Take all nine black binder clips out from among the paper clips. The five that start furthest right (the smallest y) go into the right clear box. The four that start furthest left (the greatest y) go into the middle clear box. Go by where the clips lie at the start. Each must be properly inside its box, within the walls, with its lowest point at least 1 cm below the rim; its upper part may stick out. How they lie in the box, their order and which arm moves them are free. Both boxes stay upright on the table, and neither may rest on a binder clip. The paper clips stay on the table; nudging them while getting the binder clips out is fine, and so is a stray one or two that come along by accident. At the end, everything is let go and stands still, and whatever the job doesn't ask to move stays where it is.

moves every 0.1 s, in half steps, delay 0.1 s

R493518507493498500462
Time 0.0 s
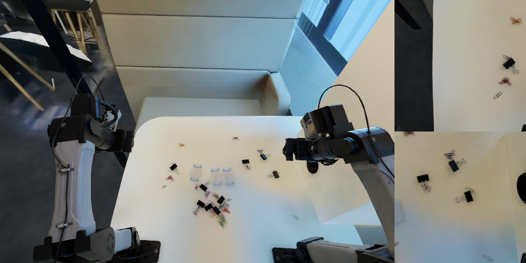C551 R589633337502588548600500495092 L436634345502589546600498498092

R488536514487494499462
R480560527483492500483
R473572534481492501500
R474558529485492503500
R471558528487492502500
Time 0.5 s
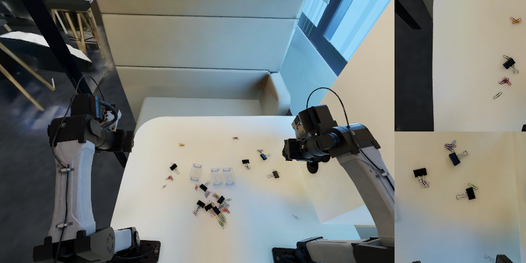C551 R587644341502592539600499496055 L436634345502589546600498498092

R464560533490490503500
R461570535487490502500
R461576535484490502500
R461574538484490502500
R459570539484492502500
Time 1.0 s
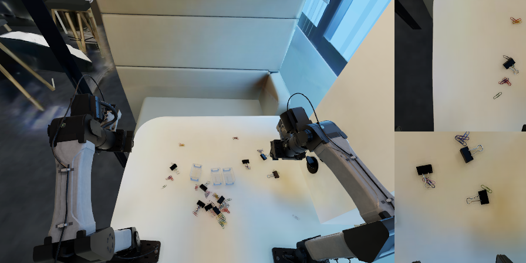C551 R581657349501595532600499501055 L436634345502589546600498498092

R459570539484492502500
R457570540485492503500
R457564543488492504500
R454558545490492503500
R451554552490492503500
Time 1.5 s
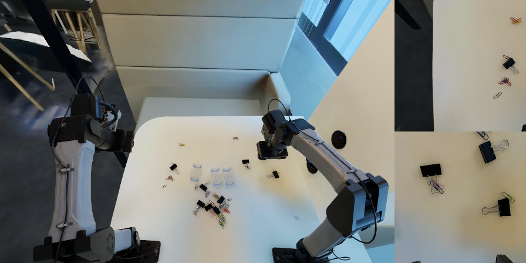C551 R575674356501598519600498505055 L436634345502589546600498498092

R450546558493492505500
R450546560493492505500
R450548558493492505500
R451548555493490505500
R462530539496492505500
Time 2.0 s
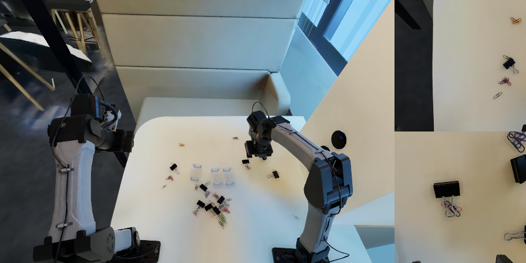C551 R567687365501600510600498509055 L436634345502589546600498498092

R467526533498492504500
R470520531498494504500
R472524530495494503500
R475526523495494503500
R478520518495494503500
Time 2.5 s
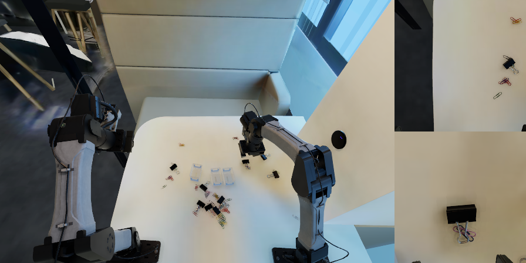C551 R564694370501600506599498511055 L436634345502589546600498498092

R480514514495494503500
R482512513495492503500
R484514512495492503500
R483514510495492503500
R485514510494494502500
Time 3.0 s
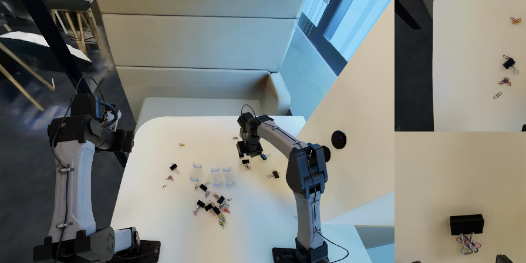C551 R563698371501600501599498514055 L436634345502589546600498498092

R485510510497494502500
R485506510
R487500509
R487498509
R487498509
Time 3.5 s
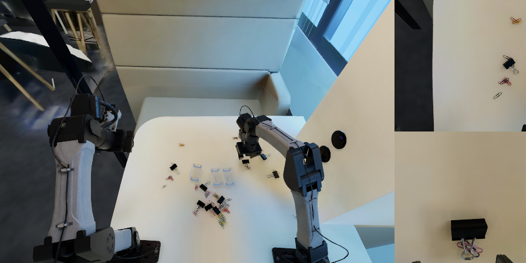C551 R563699371502600499599498515055 L436634345502589546600498498092

R487498509
R487500506
R492500503
R496502501
hold
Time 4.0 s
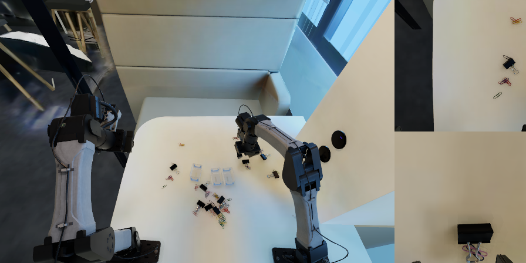C551 R561699372500600500599500517055 L436634345502589546600498498092

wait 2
R506502498
R512504499500502500500
R517504496
R521506492497504500500
R523508491
R525512490497506500500
R526516491499506498500
R524516493499506498500
R523514491500508500500
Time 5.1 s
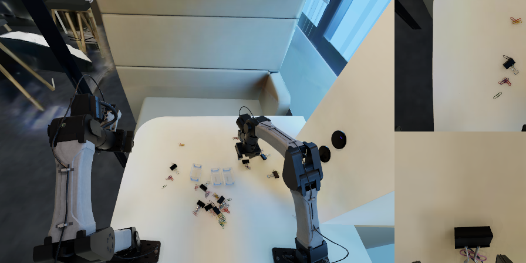C551 R562701371500600499599500516055 L436634345502589546600498498092

R523508494500506500500
R521502492499506498500
R517496496
R515496494
R515496494
R515496494
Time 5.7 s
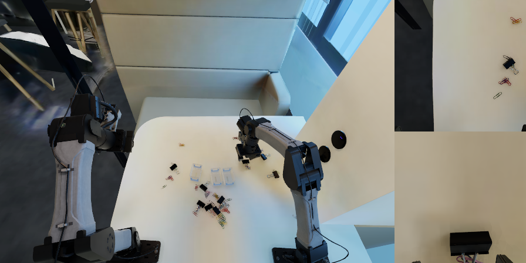C551 R564704371501600498599500516055 L436634345502589546600498498092

R513492498
R508488501
R504486502
R502494503
R502502503
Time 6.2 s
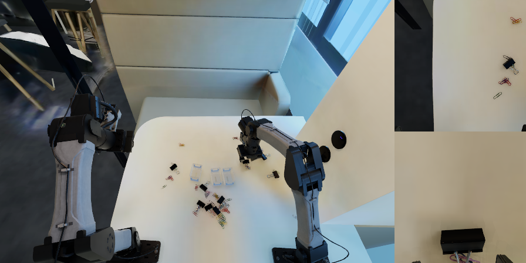C551 R565704370500600498599500514055 L436634345502589546600498498092

R503514500
R502520499
R502516499
R502518499
R502522496
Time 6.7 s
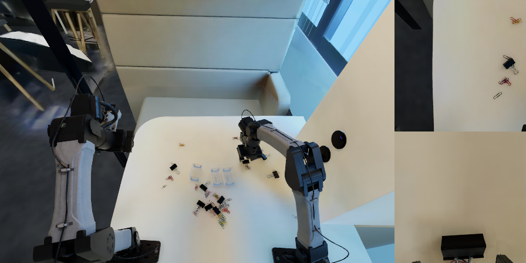C551 R565705371500600499599500514055 L436634345502589546600498498092

R502526496
R504528495
R502522496
R502524496
R502528496
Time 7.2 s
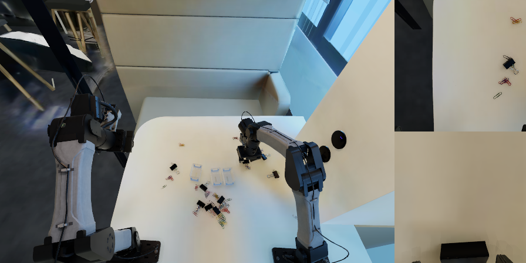C551 R565707371500600500599500514055 L436634345502589546600498498092

R502532496
R503534493
R503536493494500499500
R504540492493500497500
R504536492493500497500
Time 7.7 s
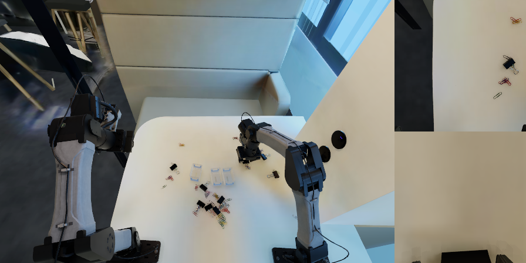C551 R565709371499600502599500514055 L436634345502589546600498498092

R504530492493500497500
R503530490492500499500
R504528492493500497500
R504528492493500497500
R503528490493500497500
R500500500500500500500
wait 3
R501492494496500498500
R501482492493500497500
R501488494493500497500
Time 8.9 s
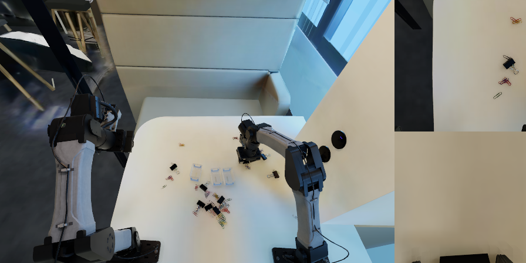C551 R566709369500600498599500514055 L436634345502589546600498498092

R495492511
R494496516
R495498513
R497498512
R497498512
R495498511
R495498511
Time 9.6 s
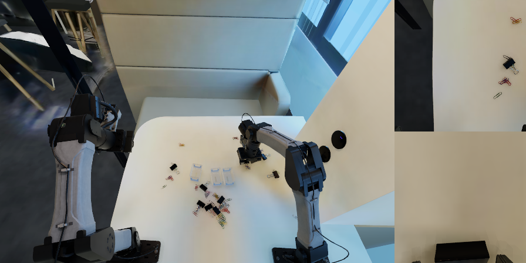C551 R566708370500600498599500513055 L436634345502589546600498498092

R497498510
R498502504
hold
hold
hold
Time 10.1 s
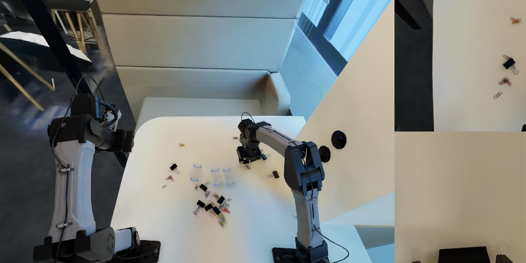C551 R565708371500600499599500513055 L436634345502589546600498498092

hold
R500498500500500500472
R500500500500500500472
R500500500500500500487
R500500500500500500495
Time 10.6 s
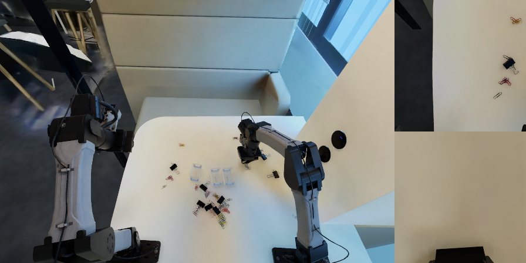C551 R565708371500600499599500513032 L436634345502589546600498498092

R500500500500500500495
R498500501500500500495
R498500501500500500505
hold
hold
hold
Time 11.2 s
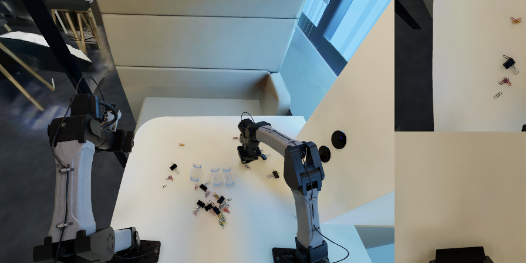C551 R565708371500600499599500513032 L436634345502589546600498498092

R496472508
R491446519
R483426514515500504500
R477424502529500506500
R467412467533500506500
R452388443540500504500
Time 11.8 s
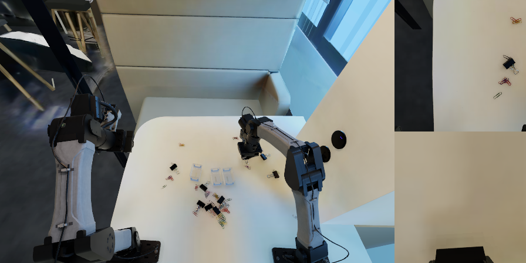C551 R563699371499600505599501512032 L436634345502589546600498498092

R436386430543500506500
R435400423542502504500
R445432423536506502500
R456456431532508500500
R467470440527510500500
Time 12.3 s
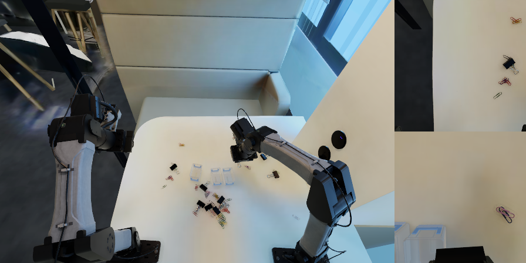C551 R547682358493595531599502516032 L436634345502589546600498498092

R487480460519510499500
R494492470522508499500
R493502476524508500500
R494508467522506499500
R495504472519504499500
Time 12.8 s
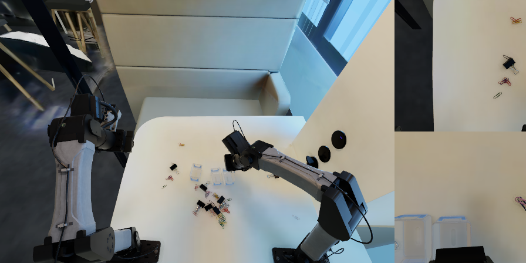C551 R541683351493590542599501514032 L436634345502589546600498498092

R502498479517504500500
R506498488519504499500
R510500490519504499500
R511504492519504499500
R513506491519504499500
